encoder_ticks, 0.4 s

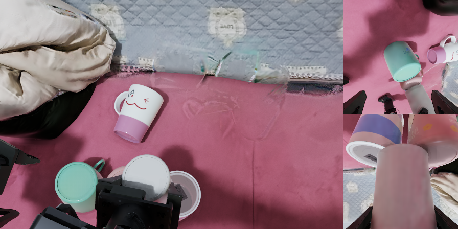R joints 73 94 78 -64 44 -107, 209 27 198, 69 -9 -71, 10 99 -3, 75. L joints 18 65 54 -75 27 -53, 192 233 180, 21 -40 -89, 90 -27 33, 91. Camera 108 -23 744, 38 4 -92, 9 -100 0
2873,3121,2934,1324,2544,833,75,2252,2786,2667,1195,2351,1441,91

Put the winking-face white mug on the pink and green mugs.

2876,3121,2929,1333,2551,835,92,2252,2786,2667,1195,2351,1441,92
